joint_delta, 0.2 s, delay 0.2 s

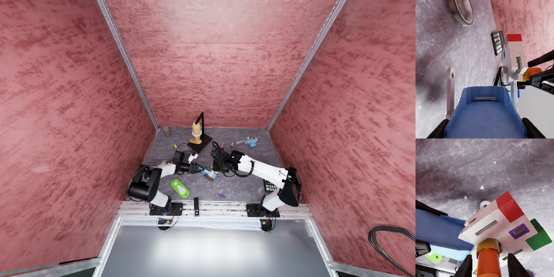R joints 56 91 76 -53 3 58, 216 -10 156, 26 26 -93, -2 -96 -28, 34. L joints -13 87 31 0 70 -20, 225 93 108, -2 -96 -29, -27 -27 92, 68. Camera -130 52 873, 64 0 -77, 1 -100 1

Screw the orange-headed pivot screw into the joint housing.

R505425469515526424541 L500500500500500500459
